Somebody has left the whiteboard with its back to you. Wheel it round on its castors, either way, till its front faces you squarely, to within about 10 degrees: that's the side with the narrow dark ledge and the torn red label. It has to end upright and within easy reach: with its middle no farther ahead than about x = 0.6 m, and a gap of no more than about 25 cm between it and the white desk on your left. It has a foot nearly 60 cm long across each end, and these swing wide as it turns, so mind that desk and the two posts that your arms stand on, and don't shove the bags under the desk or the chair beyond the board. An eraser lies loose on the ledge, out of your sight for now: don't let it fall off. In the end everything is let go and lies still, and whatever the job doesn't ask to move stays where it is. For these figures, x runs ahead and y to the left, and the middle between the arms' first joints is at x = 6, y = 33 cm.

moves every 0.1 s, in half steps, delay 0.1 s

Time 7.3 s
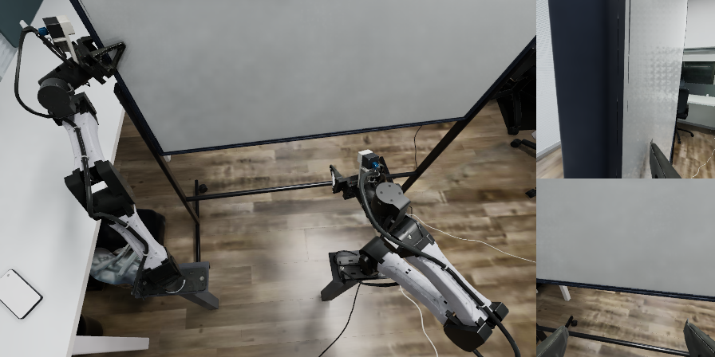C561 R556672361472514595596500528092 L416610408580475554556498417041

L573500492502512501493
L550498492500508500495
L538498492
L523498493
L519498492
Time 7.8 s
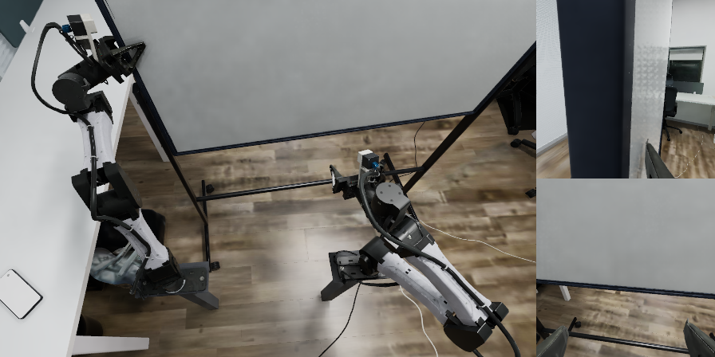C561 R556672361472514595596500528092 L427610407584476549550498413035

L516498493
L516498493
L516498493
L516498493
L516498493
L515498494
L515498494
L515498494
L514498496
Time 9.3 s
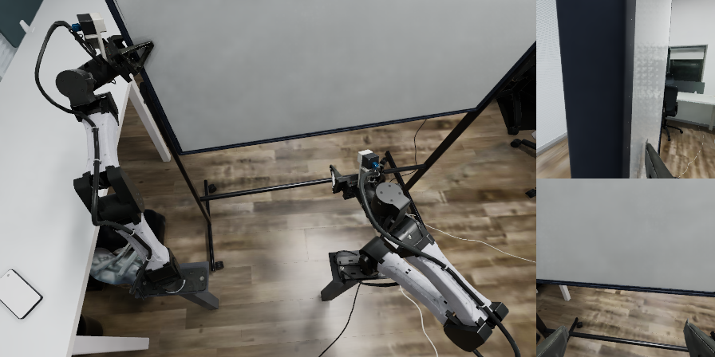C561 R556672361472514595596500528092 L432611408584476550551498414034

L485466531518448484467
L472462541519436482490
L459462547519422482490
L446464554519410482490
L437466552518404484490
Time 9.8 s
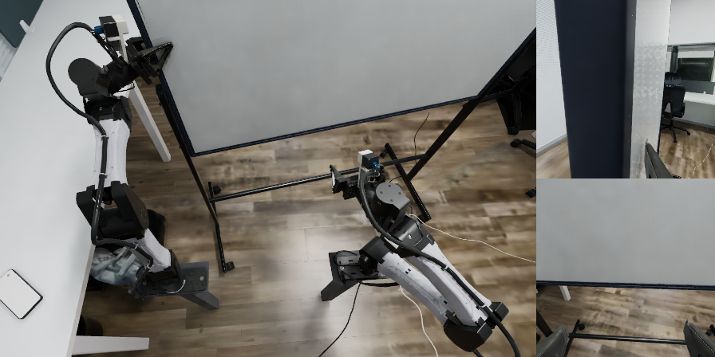C561 R556672361472514595596500528092 L444611407580477555556498417034

L430470551517400485490
L420474548516396487490
L412476545514394489490
L405478541513392490490
L399482539512390492490
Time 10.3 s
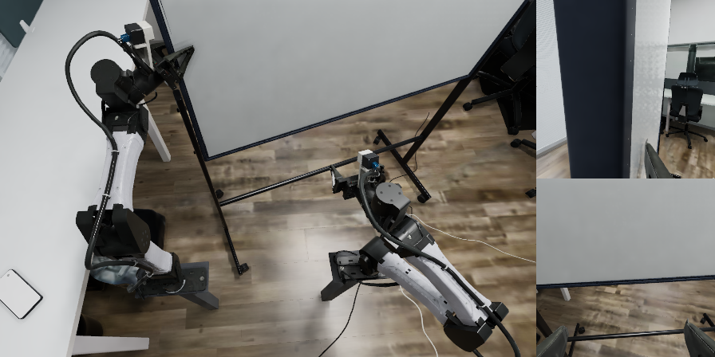C561 R556672361472514595596500528092 L456611403572478565567499425034

L394486532511386493490
L393488527509384495490
L390490521508382496490
L389492516505378497490
L387494509504376498490
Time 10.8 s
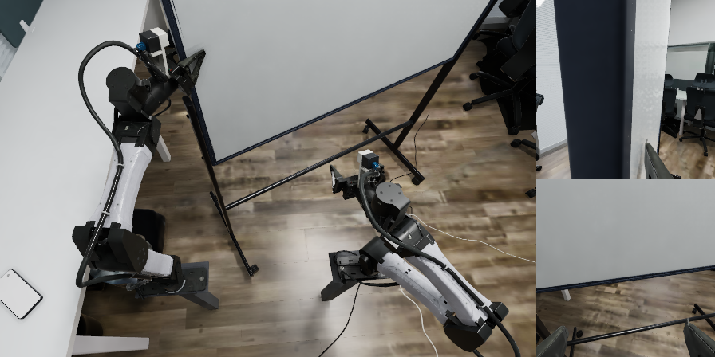C561 R556672361472514595596500528092 L462611399564477573575499434034

L385496502504372498490
L383498492503368500490
L380500485502364501490
R491500495 L380502477500360503490
R481500492499498502500 L377504467499358502490
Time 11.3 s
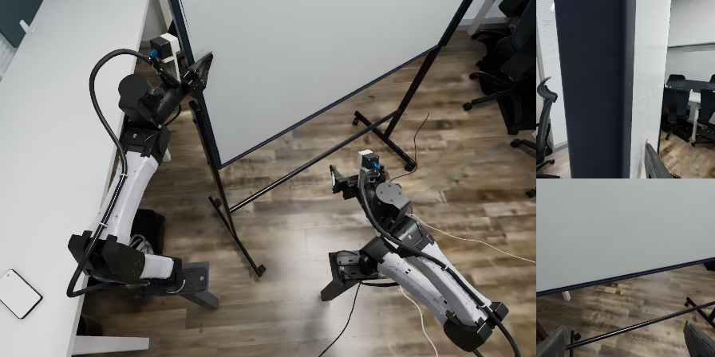C561 R555672361472514595596500529092 L466611397556477580582499442034

R470502489499498504500 L378506460497354503490
R464504487499500507500 L377508452496350505490
R459508484498502506500 L379510443495346503490
R457514483497504503500 L381514437493342505490
R455514482499506502500 L383516428491338505490
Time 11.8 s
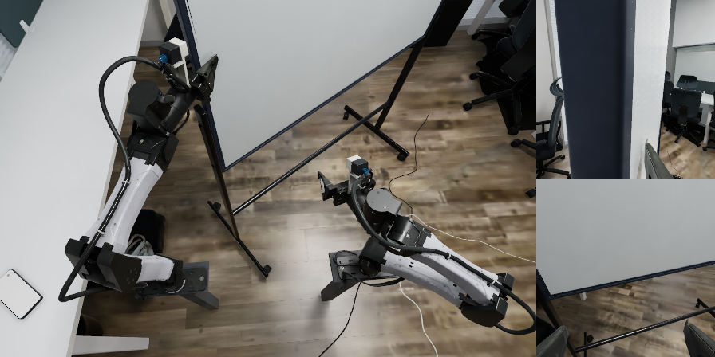C561 R545671356461511592592503539092 L469611394549477584586499449034

R452514479499508502500 L387518421489332507490
R449516474498508499500 L390520413487330507490
R447518470500510497500 L395524404485324506490
R447520467503510497500 L400526395484322507490
R448520468504510495500 L406530387481318508490
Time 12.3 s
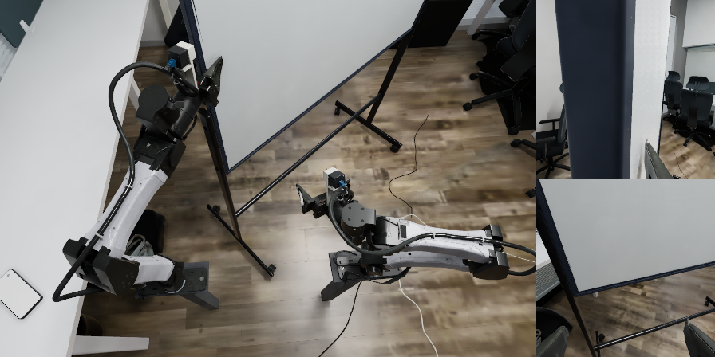C561 R529674348455511589589503545092 L471611393543477587590499456034

R445524473505510494500 L413534378478316508490
R442526476506508492500 L421538369475314508490
R435518478505506494500 L429542362472312509490
R431510477504506495500 L435544355470312509490
R424494479504504501500 L443546351467314509490
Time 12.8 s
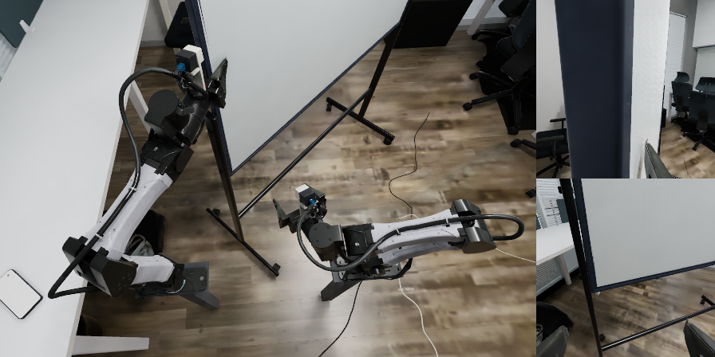C561 R514680340455511589589497545092 L474611391536476590593499462034

R418482480502504507500 L449550348464316509490
R417486482503504505500 L454550347462318508490
R414492482503504505500 L460552344461322510490
R426500486 L460552344460324508490
R434504490 L461554342458328507490
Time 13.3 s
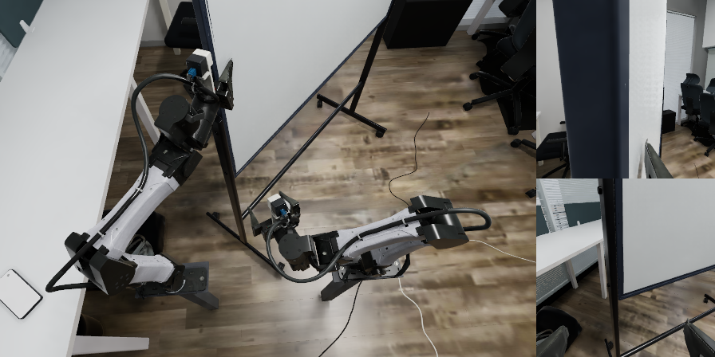C561 R496682336455509589589499546092 L477611390530473591595502469034

R450502495 L458554342457332506490
R460500496 L452554343455336502490
R476494498 L446554345453340501490
R483490499 L439554347452344499490
R489488501 L432556349450348495490
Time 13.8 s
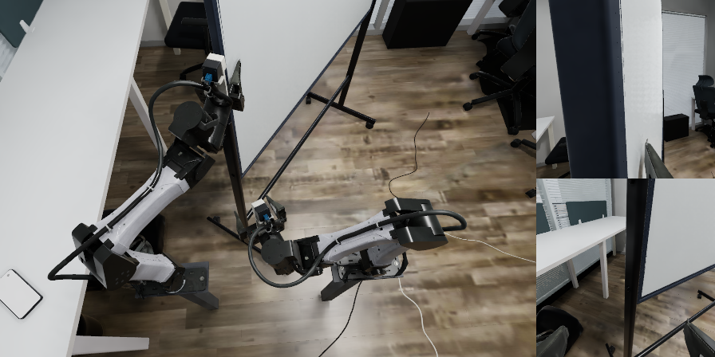C561 R488684334455509589589498545092 L481610389523470592597506478034

R490488500 L426556353448352494490
R492490501 L417556358448358491490
R492490501 L410556363446362490490
R492490501 L403556369443368487490
R492490501 L395556376443374485490
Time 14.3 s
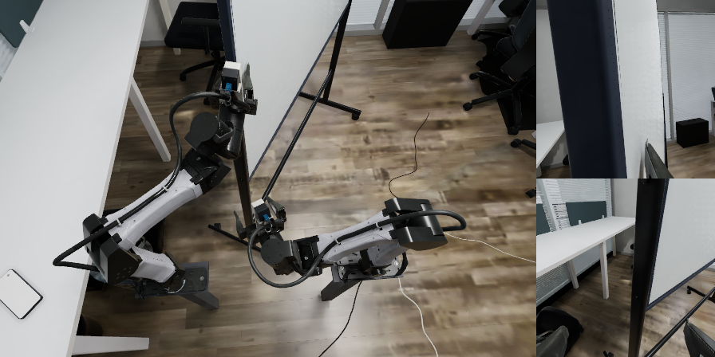C561 R488684334455508589589499545092 L486610385512466593599509490034

R492490501 L387556388443380485490
R492492501 L381556399443388485490
R496496502 L374556413443396485490
L368554431443406485490
L364552452442414486490
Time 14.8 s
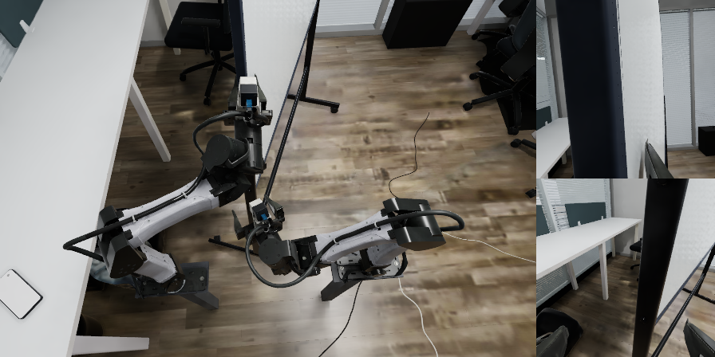C561 R487683334456508589590499544092 L489610375494465593599506508034

L365550473445424489490
L373546492448432497490
L386544500453440503490
L393544501456444503490
L402542500458448504490
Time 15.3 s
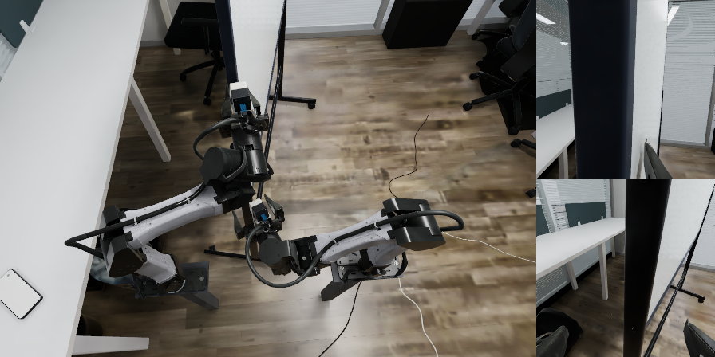C561 R487683334456508589590498544092 L484611370480472594598499521032

L408542500459450503490
L413542499461452504490
L416542499461454504490
L420542500462456505490
L423540499463458504490
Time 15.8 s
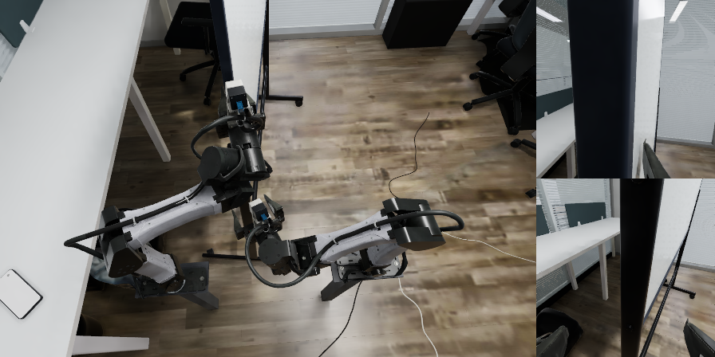C561 R487683334456508589590499544092 L481611370476474593597499525031

L423540499463458504490
L426540499463458504490
L426540499463458504490
L426542499462458505490
R487500528502514501500 L450530501473474504540
R475498557504528501500 L475520503482488503540
R473502578506540499500 L500504503495504496540
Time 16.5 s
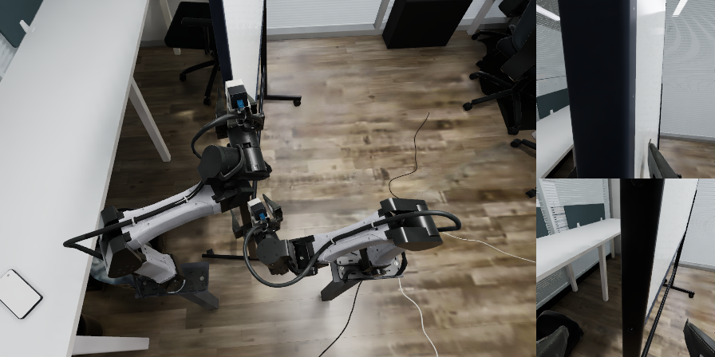C561 R485682336459507591591500541092 L480613370472479594596504529053

R481504587507546498500 L534472499520528485524
R492502586507548498495 L545456457518546478517
R500502582508548496495 L551448418509558479506
R509502572507540495494 L530444393503562471500
R515504564506534489494 L500444395499556463500
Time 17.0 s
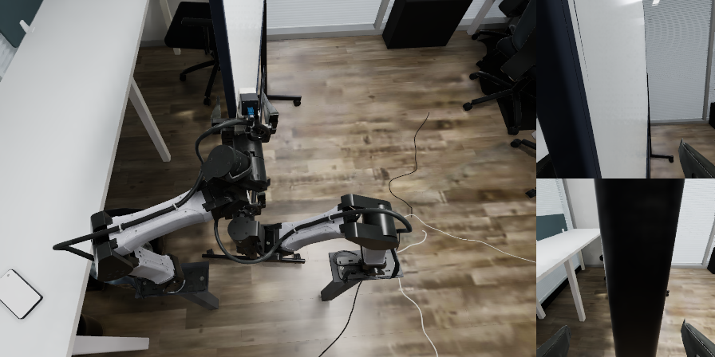C561 R479682353487502599599503513086 L487614364490483598599510511090

R514504540503522490494 L475454413493548464500
R511506522501512486494 L470468426490542471500
R507506508500504487494 L464486450489532488500
R504504508499502492494 L464500465489526504500
R502506507499502494494 L460516488488520521500
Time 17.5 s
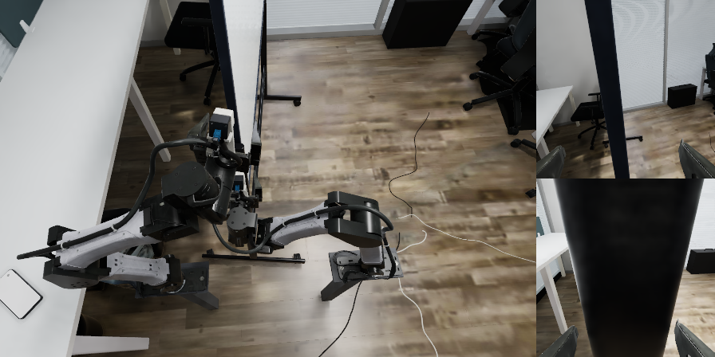C561 R481682359498500600600500502075 L482613349516494599598512485090

R502504507500502497494 L457524506486516530500
R507502508500500500494 L439534525480512530500
R512504507500500500494 L424542533474508528500
R524504509500498500494 L414544530469506519500
R538504510500498497494 L413546525467504509500
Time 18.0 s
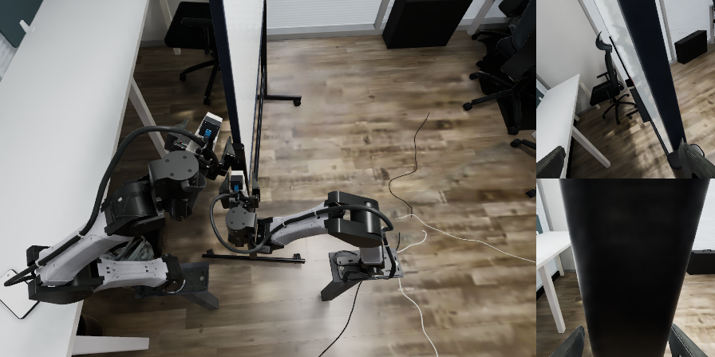C561 R481682359499500600600499501064 L466627353515518597588542479090

R558502511500496497494 L412546513463502498500
R572490512500494503494 L412546503461500491500
R594488514499496504494 L418538490464498481500
R614488521501500506494 L425532481467496474500
R635488527499502507494 L435522473475494467500
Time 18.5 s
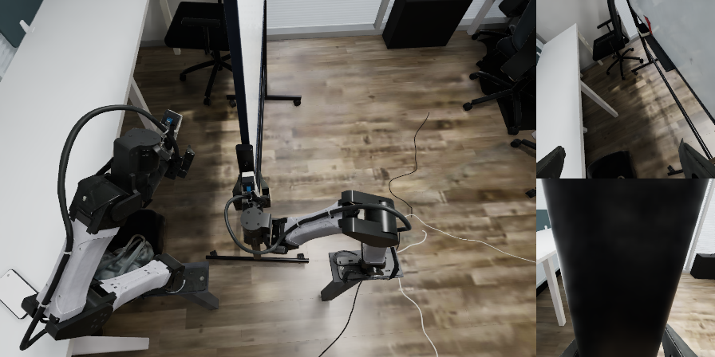C561 R489684359490500600599495510053 L440641356500548588590539479090

R648488530501502506494 L443512469482492462500
R657490532501502506494 L454502468489490460500
R658492531501502506494 L461494468496488458500
R652496525499498504494 L473482473503490461500
R644500522499494504494 L482476478509494466500
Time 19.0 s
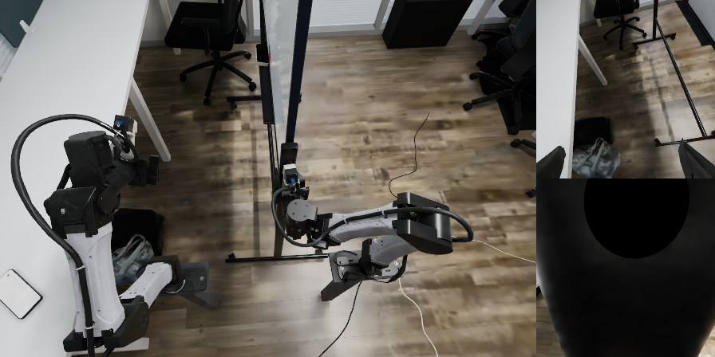C561 R516682363487501599599497513043 L421647349494562578599516495090

R637502521501492506494 L496472486513498474500
R633500520502488504494 L502472491514502480500
R630500518503486503495 L509474495513506487500
R625500517502484501495 L511476499512506494500
R618498516503482500507 L514480501510508498500
